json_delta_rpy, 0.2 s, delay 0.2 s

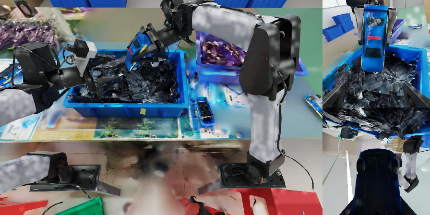R 329 78 242, -36 90 -24, -89 -41 -22, 49. L 294 155 206, 50 -85 -19, -87 -47 -17, 91. Camera -84 0 556, 54 -2 -84, -1 -100 1

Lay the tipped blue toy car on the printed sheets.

{"right": {"grip": 0.06}, "left": {"rotation": {"roll": 0.0, "pitch": 0.1, "yaw": -0.2}, "grip": 1.00}}
